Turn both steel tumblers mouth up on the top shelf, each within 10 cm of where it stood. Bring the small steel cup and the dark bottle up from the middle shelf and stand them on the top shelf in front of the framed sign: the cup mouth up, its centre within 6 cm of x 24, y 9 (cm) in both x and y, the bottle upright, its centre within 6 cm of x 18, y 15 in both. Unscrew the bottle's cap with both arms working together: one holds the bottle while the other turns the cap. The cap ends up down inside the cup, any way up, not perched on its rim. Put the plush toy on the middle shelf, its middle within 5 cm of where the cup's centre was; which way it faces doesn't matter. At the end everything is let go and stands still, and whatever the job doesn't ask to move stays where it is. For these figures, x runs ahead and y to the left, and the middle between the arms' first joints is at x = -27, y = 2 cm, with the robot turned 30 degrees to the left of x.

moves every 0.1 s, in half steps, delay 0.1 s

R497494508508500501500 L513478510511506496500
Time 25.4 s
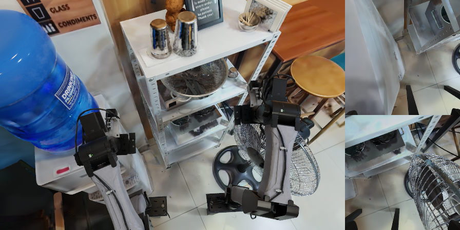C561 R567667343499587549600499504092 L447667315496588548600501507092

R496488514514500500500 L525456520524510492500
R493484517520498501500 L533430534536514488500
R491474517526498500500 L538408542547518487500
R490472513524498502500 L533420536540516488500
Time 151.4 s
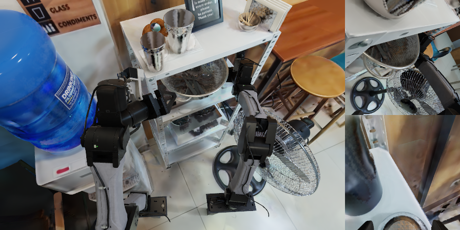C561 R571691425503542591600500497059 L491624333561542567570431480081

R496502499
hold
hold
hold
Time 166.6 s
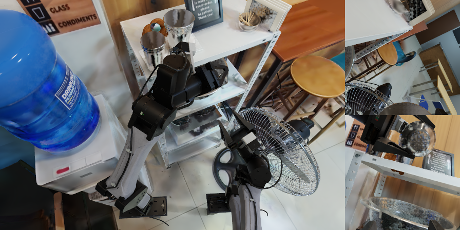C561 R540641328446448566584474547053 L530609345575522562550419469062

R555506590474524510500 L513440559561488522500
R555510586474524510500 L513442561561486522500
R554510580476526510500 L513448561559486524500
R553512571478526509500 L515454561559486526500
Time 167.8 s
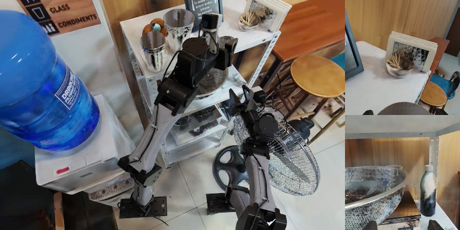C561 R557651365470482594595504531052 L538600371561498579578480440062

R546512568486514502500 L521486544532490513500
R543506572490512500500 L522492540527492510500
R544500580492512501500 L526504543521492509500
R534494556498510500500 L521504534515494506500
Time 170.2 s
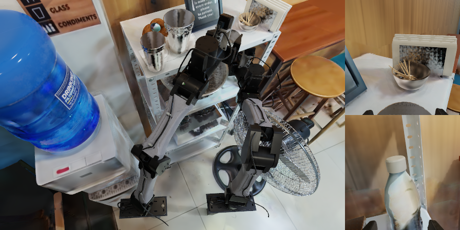C561 R562661419476496597596515524052 L544605384557493582582500443062

R498474510514500502500 L497490493
R501472508514502502500 L497492495
R501470506516502503500 L497492495
R501474506514502502500 L497492495
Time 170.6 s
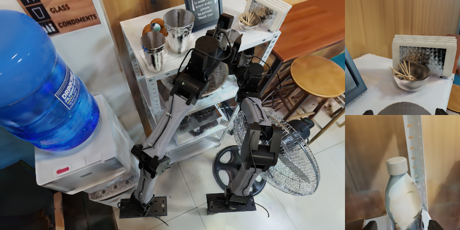C561 R561661420476496597596515525052 L544605384557493582582500443062

R501476506514502502500 L499496496
R501476504512502502500
R500478502512502502500
R500480500508500499500
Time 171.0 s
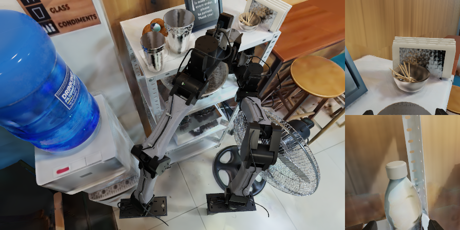C561 R561659421476492597596515525052 L544604383557492582582500443062

R500488500
hold
R500504500
R500508500
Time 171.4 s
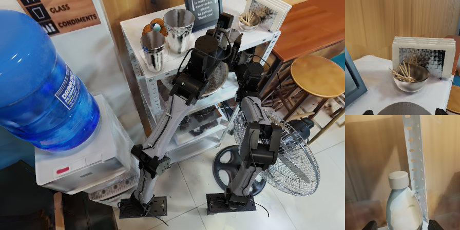C561 R561657421476488596596514525052 L544604383557492582582500443062

R500508500
R500508500
R500506500
R500506500
R500506500
R500506500
R500506500
R500506500
R502506500
R502506500
R502506500
R502506500
R502506500
R502504500
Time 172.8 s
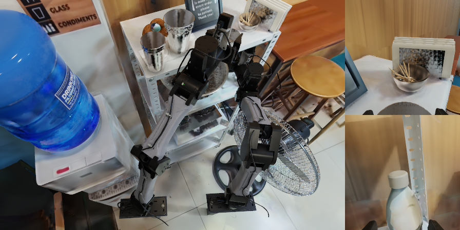C561 R561657421476489597596514525052 L544604383557492582582500443062

R502504500
hold
hold
hold
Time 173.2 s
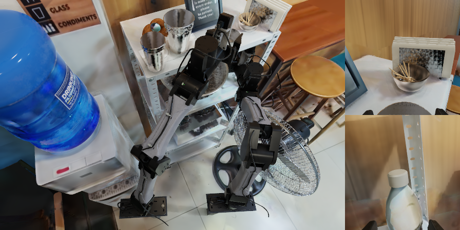C561 R561657421476489597596514525052 L544604383557492582582500443062

R495494517503500494500
R490488537508502489500
R485478554510502485500
R479470555511502483500
R478470539510500487500
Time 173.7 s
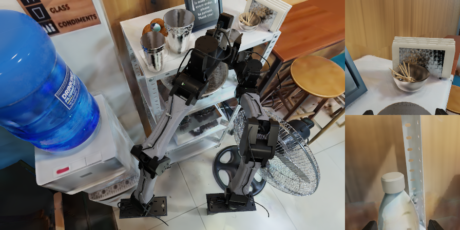C561 R561657427476489596596509525052 L544604383557492582582500443062

R481472531508502489500
R485478530507504491500
R487482532505504493500
R485486528505504495500
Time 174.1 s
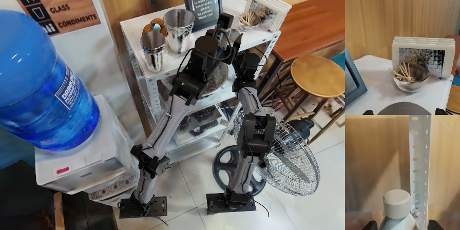C561 R558654433474486596596503527052 L544604383557492582582500443062

R489488518
R492486515
R492482515504502499500
R489478517507502497500
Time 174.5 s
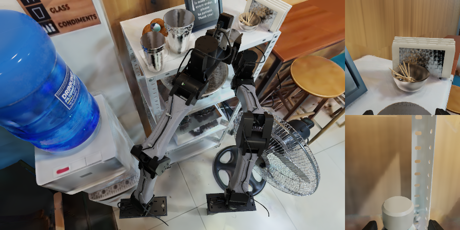C561 R557654436474486596596501526052 L544604383557492582582500443062

R487480516507502497500
R486484514
R488488510
R493488507
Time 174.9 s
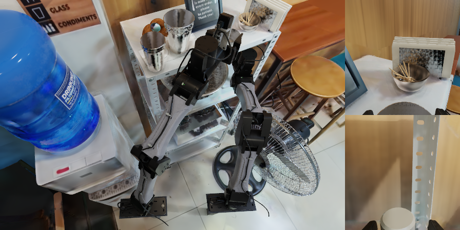C561 R556653438473484595596500527052 L544604383557492582582500443062

R495490503
R495488503
R495488503
R495488503
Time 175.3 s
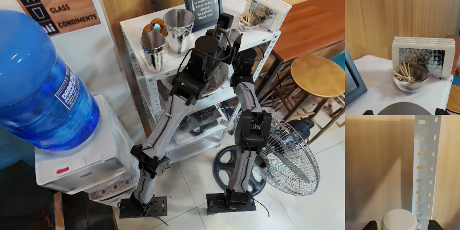C561 R556653439473484595596500527052 L544604383557492582582500443062

R496490501
R496494501
hold
hold
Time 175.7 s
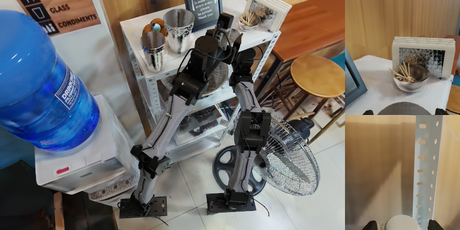C561 R555651439474483595597499526052 L544604383557492582582500443062

hold
hold
hold
R500502500500500500460 L500500500500502502515
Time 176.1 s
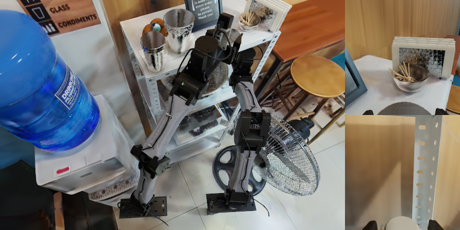C561 R555651439475483595597499525052 L544604383557492582582500443062

R500502500500500500460 L500500500500502502515
R500502500500500500468 L500500500500502502508
R500502500500500500470
R500500500500500500471
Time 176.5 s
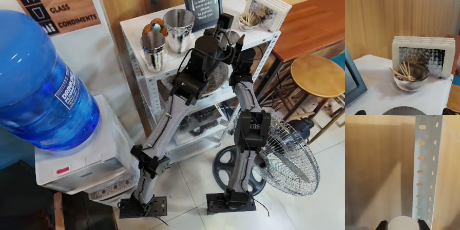C561 R555651439475483595597499525030 L544605383557493582582500443076

R500500500500500500471
R509486493508502501490 L496480497507500495500
R517472484516506503490 L493466495514500490500
R528468474523510506490 L490468488511500492500
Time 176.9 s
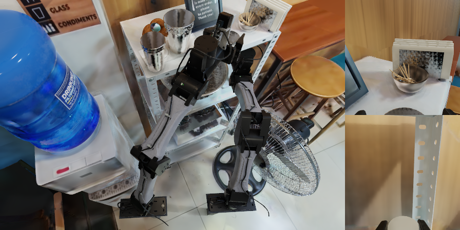C561 R555651439475483595597499525030 L544603382557492582582500443076

R540464464531514507490 L486472484509500493500
R548464455533518509490 L481474477505500497500
R551468449531518511490 L478474472
R556472442526522514490 L476480470502500500500
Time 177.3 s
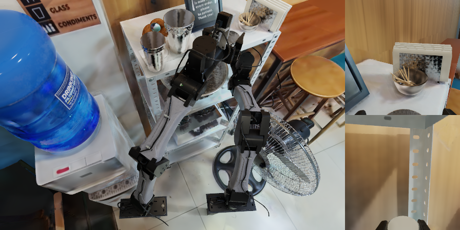C561 R557650437479472594598499521030 L543601381557489582582500443076

R561474437524526516490 L478488470498500502500
R566476428517530521490 L481494465497502504500
R567478422512534524490 L484502461495504505500
R560478414506532523490 L491510440495512507511
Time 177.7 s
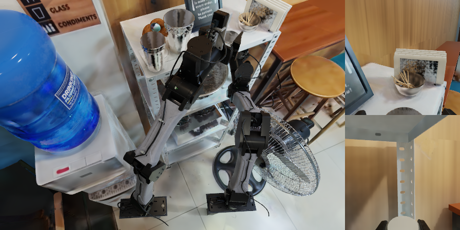C561 R562650429491462592599503511030 L539597376557488582582500443076

R551476411504532523490 L501512419497520508511
R537476423503526519490 L510512423499522506506
R530474428504518513490 L517514418503526505506
R515470431507512507490 L521522418505528505506
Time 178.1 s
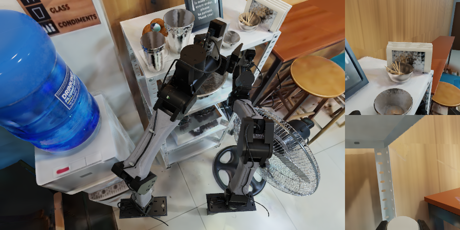C561 R569650419508462592599511495030 L537598365562492578578501438087

R505468430507506505490 L526532415505530505500
R503466432506502501490 L526534415508530503500
R498464435507500497490 L523536419508530501500
R498462435507498495490 L518540424508528499500
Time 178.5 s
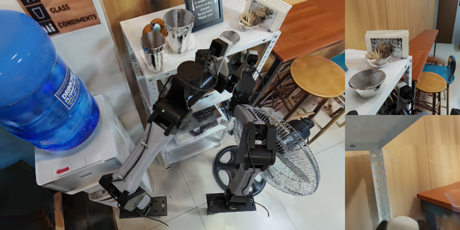C561 R570650413513463592599513491030 L539605353572496570570502428091

R498462437507496491490 L519548432508526499500
R498460437506494489490 L518558440506526499500
R496458437504492486490 L517562446506524499500
R496458437502490486490 L515566454507524497500
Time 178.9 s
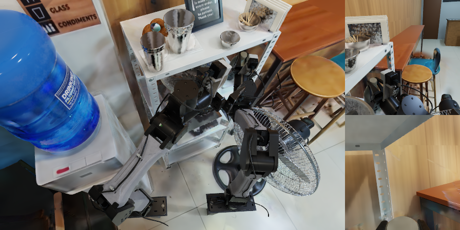C561 R569650407511464593599510492030 L541616343579499561561503421091

R496458435500488486490 L515566456507524497500
R494456434500486486490 L513564457507522495500
R491456430498484486490 L509564459507522495500
R488456425498482486490 L504566460507522493500
